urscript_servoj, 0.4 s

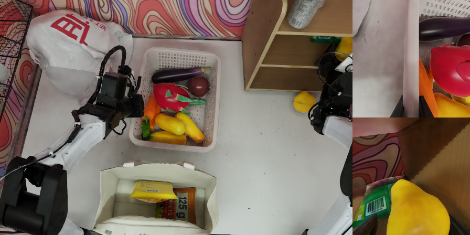R joints -10 118 65 54 12 7, 562 -442 200, 92 -39 2, -38 -91 -13, 78. L joints -14 100 62 -15 8 -16, 425 175 92, 55 -27 -79, -8 -96 27, 15. Camera 32 44 905, 39 1 -92, 4 -100 1
servoj([-0.1673, 2.0645, 1.1353, 0.9454, 0.2147, 0.1219]) # right
rq_move(33) # right
servoj([-0.2517, 1.7441, 1.0906, -0.2608, 0.1342, -0.2798]) # left
rq_move(213) # left

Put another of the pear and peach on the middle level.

servoj([-0.1646, 2.0620, 1.1354, 0.9676, 0.2086, 0.1266]) # right
rq_move(30) # right
rq_move(228) # left
